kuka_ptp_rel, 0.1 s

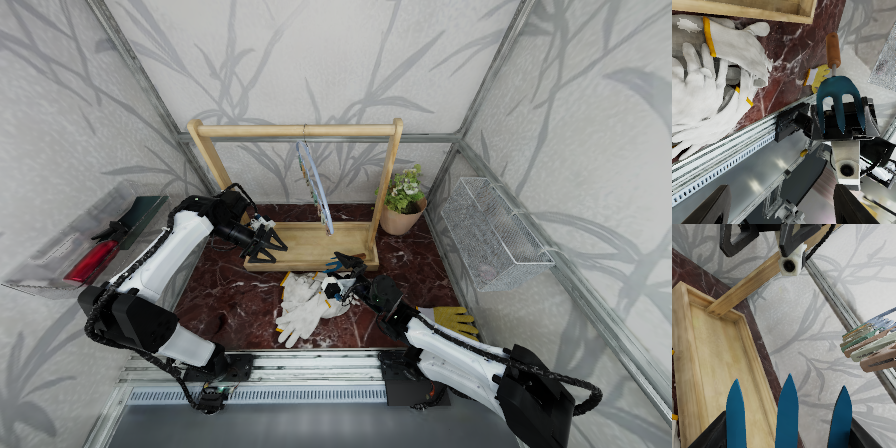R joints 45 58 18 37 -2 -55, 247 -57 241, 69 72 -4, 44 -38 82, 64. L joints -12 94 94 -86 51 -19, 263 114 276, -13 -77 -63, 14 -64 75, 62. Camera -48 -58 798, 63 -1 -77, -1 -100 0

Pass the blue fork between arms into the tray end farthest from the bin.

R: PTP_REL {A1 -1.84, A2 0.14, A3 0.26, A4 -1.51, A5 -0.97, A6 -0.51}
R: GRIP(23.3)
L: PTP_REL {A1 0.62, A2 -0.61, A3 0.53, A4 -0.44, A5 -0.86, A6 0.39}
L: GRIP(63.5)
